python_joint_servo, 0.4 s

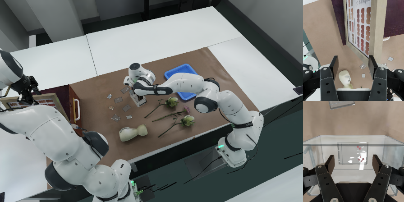R joints 35 52 8 -59 -5 112 -59, 580 109 40, -2 3 -100, 98 22 -1, 70. L joints 39 0 -19 -73 0 74 -50, 473 630 465, 0 0 -100, 96 -27 0, 55. Camera -121 250 1150, 48 -18 -86, -35 -94 0
right.servo_j([0.619, 0.906, 0.147, -1.032, -0.095, 1.956, -1.029])
right.gripper.move(0.070)
left.servo_j([0.685, 0.006, -0.332, -1.273, 0.000, 1.290, -0.873])
left.gripper.move(0.055)

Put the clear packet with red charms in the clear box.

right.servo_j([0.621, 0.887, 0.147, -1.024, -0.094, 1.927, -1.030])
right.gripper.move(0.069)
